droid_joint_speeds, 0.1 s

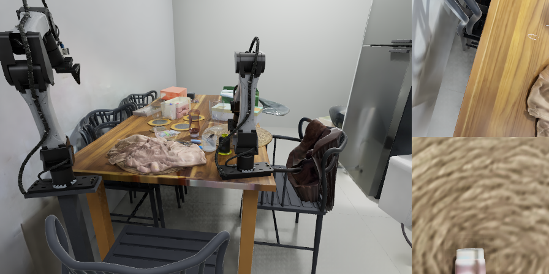R joints -11 95 35 9 -1 -1, 363 -378 18, 62 -10 -78, -17 -99 0, 33. L joints 12 76 98 -85 6 10, 270 347 314, 46 -1 -89, 0 -100 2, 93. Camera -727 -57 451, 92 -14 -37, -15 -99 0

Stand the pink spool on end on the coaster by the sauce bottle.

[0.00, 0.27, 0.73, -1.12, -0.01, 0.01, 0.64, 0.00, 0.00, 0.00, 0.00, 0.00, 0.00, 0.00]
